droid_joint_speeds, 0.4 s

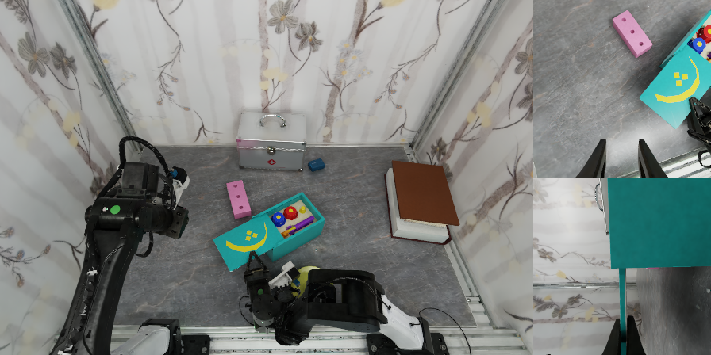R joints 81 131 52 80 70 92, 223 93 91, 98 19 -1, -2 3 -100, 7. L joints -3 63 74 -71 10 12, 243 268 263, 48 -17 -86, -33 -94 1, 29. Camera -127 59 881, 63 -1 -78, -1 -100 0

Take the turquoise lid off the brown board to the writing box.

[-0.01, 0.03, -0.02, 0.11, -0.02, -0.08, 0.97, 0.00, 0.00, 0.00, 0.00, 0.00, 0.00, 0.70]
